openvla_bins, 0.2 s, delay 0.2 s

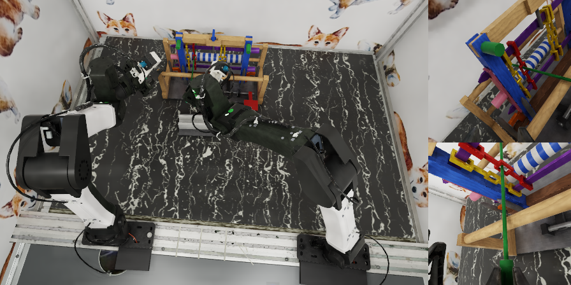R -67 -175 793, -40 -56 73, 70 33 64, 11. L -173 -236 781, 61 -62 49, 62 76 19, 33. Camera 801, 1 -40 -92

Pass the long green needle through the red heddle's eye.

128 124 130 128 128 128 0 128 128 128 128 128 128 95
